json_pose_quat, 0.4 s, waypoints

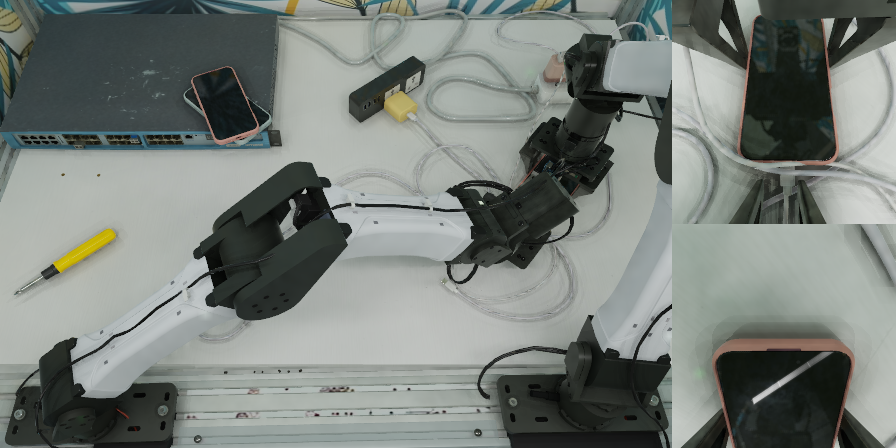R 349 -356 14, 3 -4 -100, -66 -75 1, 74. L 265 -276 16, 53 -45 -71, -66 -75 -2, 24. Camera -141 2 714, 51 -1 -86, -2 -100 -1
{"right": {"position": [0.349, -0.356, 0.014], "rotation": [0.014, 0.935, -0.353, 0.022], "gripper": 0.074}, "left": {"position": [0.265, -0.276, 0.016], "rotation": [0.125, 0.865, -0.331, 0.357], "gripper": 0.024}}

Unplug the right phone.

{"right": {"gripper": 0.063}, "left": {"position": [0.266, -0.277, 0.020], "rotation": [0.132, 0.861, -0.328, 0.365]}}
